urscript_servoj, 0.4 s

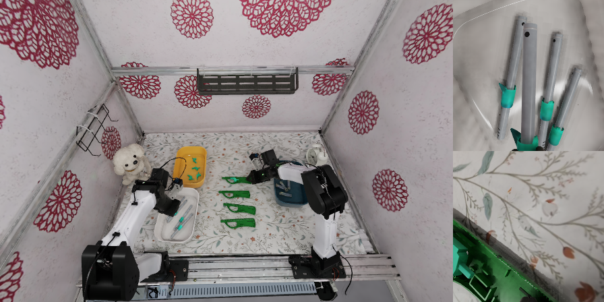R joints 21 117 70 -12 -29 8, 404 -67 15, 25 60 -76, 42 -77 -47, 0. L joints -3 69 50 -61 6 21, 212 277 89, 13 -12 -98, -41 -91 5, 11. Camera -121 56 880, 64 -1 -77, -2 -100 0
servoj([0.3656, 2.0472, 1.2248, -0.2073, -0.5063, 0.1349]) # right
rq_move(255) # right
servoj([-0.0444, 1.2114, 0.8790, -1.0673, 0.1057, 0.3681]) # left
rq_move(225) # left

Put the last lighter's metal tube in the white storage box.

servoj([0.3661, 2.0529, 1.2286, -0.2165, -0.4980, 0.1349]) # right
servoj([-0.0470, 1.2110, 0.7473, -0.8898, 0.0539, 0.3054]) # left
rq_move(189) # left
